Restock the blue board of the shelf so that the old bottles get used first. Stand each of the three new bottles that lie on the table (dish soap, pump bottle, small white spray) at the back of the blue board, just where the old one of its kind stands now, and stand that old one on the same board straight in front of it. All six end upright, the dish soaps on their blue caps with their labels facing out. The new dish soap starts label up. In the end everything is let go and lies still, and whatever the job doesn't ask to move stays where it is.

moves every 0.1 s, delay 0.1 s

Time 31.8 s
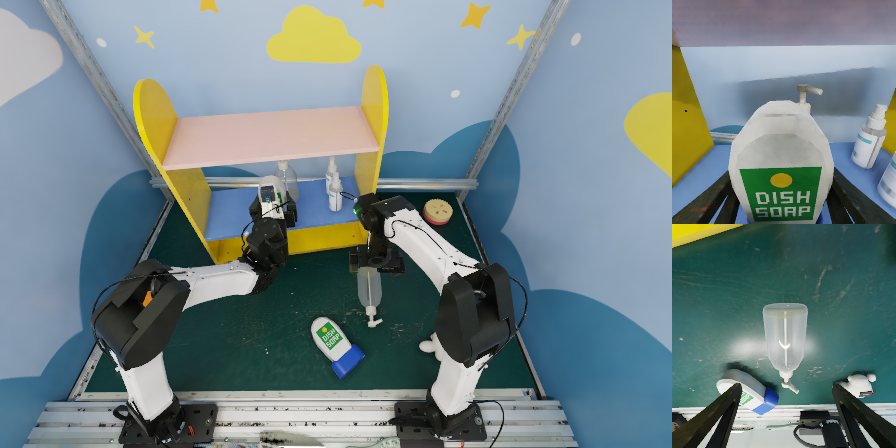C551 R527666342500600500600500499092 L458633387483492598599500517071

L498517514
L499513510
L501506507
L500501506502499498490
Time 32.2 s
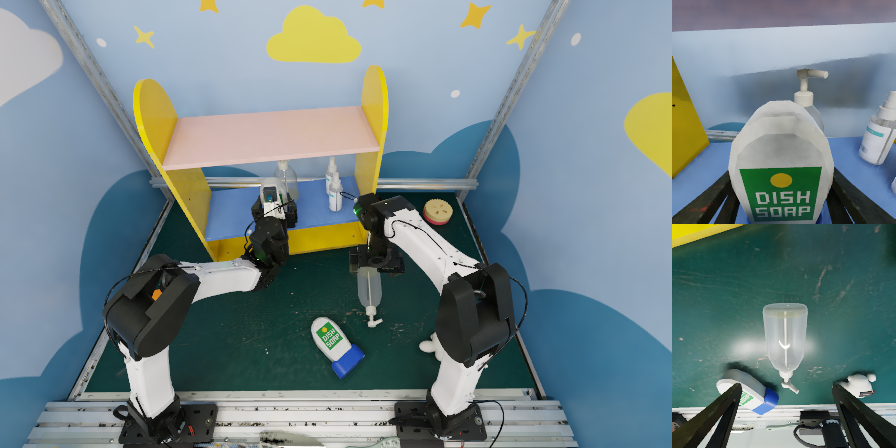C551 R527666342500600500600500499092 L458638390484494598599502517071

L500502506
L500501506
L499503505
L499504505
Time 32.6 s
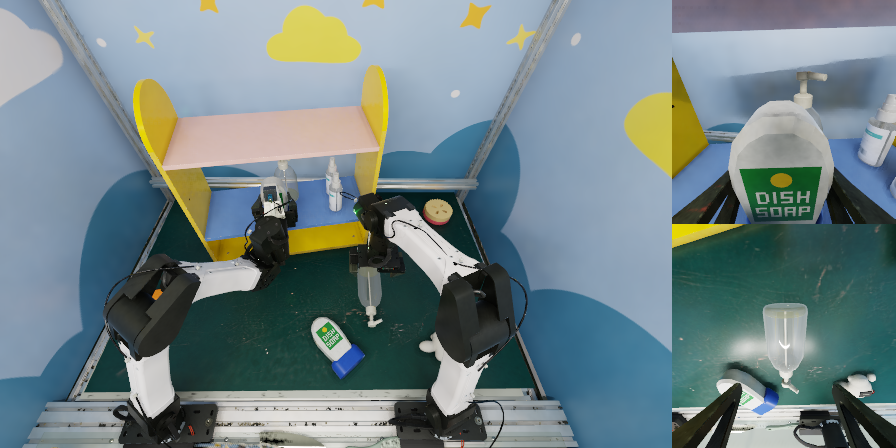C551 R527666342500600500600500499092 L458637390484494598599502517071

L498504504501499499523
L498501503501499499523
L498501502500499499520
L498509501
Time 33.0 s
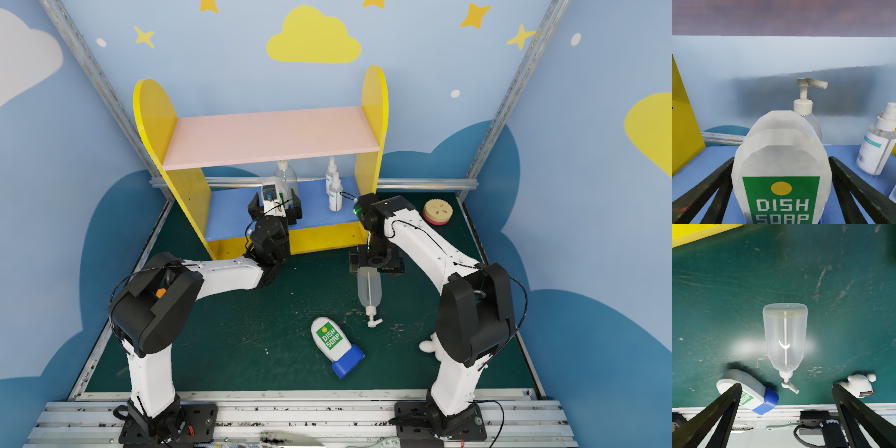C551 R527666342500600500600500499092 L458634391483489598599497517092

L500514492495499503500
L501513483495498503500
L502512476495498503500
L503506471497499502500
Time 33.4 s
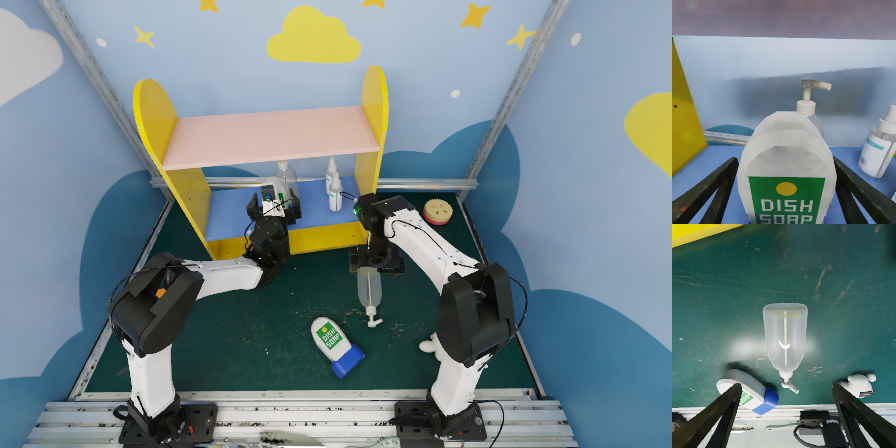C551 R527666342500600500600500499092 L457638389481492598598499519092

L506495462499500501500
L505489455500499502500
L507493451497499500500
L508500451492499498500
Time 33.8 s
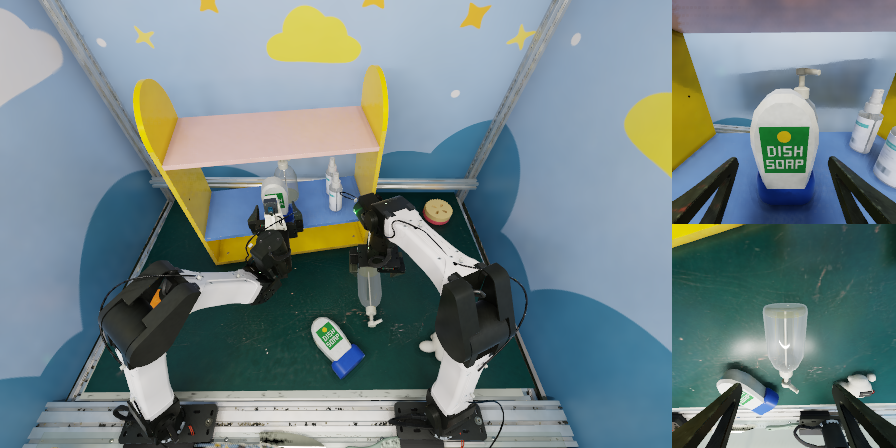C551 R527666342500600500600500499092 L460638378482493598598499518092

L505505461491499498500
L505507470489498496500
L506509475488498496500
L507514476485499497500
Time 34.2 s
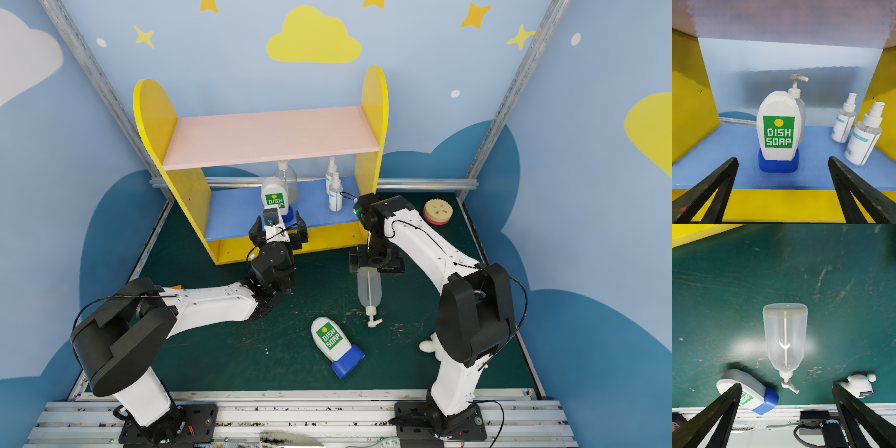C551 R527666342500600500600500499092 L464637369482500598598493518092

L509513475485499497500
L508512475485499496500
L506514475485499496500
L508518475483501497500
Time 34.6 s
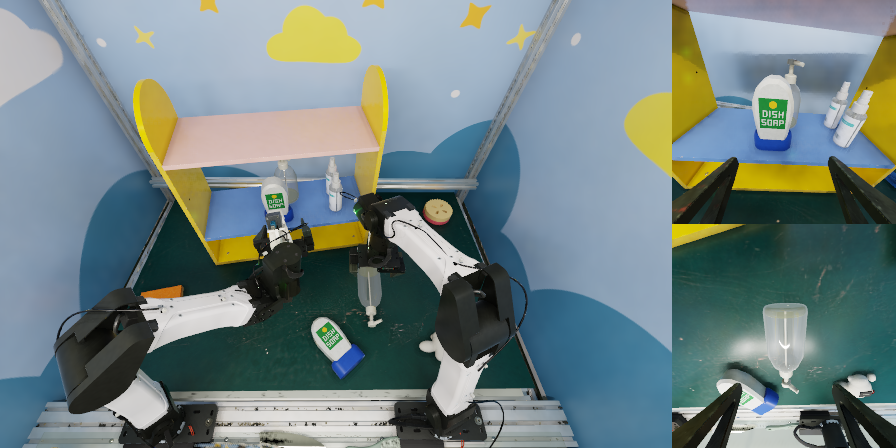C551 R527667342500600500600500499092 L468638363485510598598489517092

L510520475482503497500
L509520474482503497500
L508520472482502497500
L506524470481501498500
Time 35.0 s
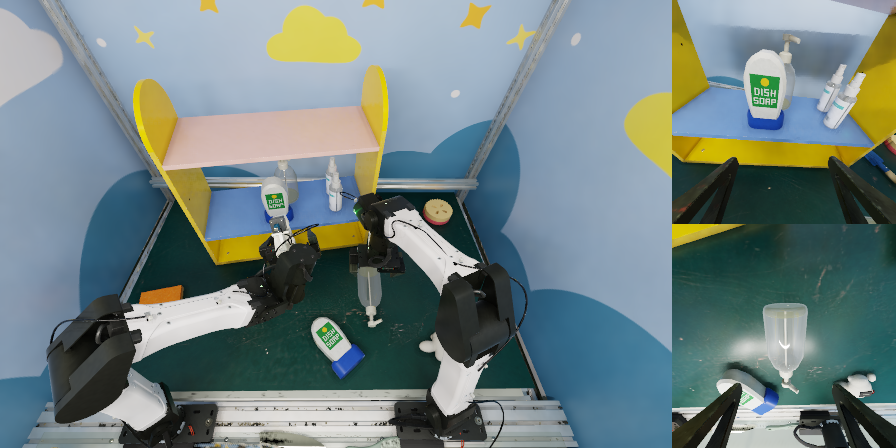C551 R527667342500600500600500499092 L473643358489527596597483516092

L506527470479500499500
L505527468479499499500
L504527467478498499500
L504530464477497500500
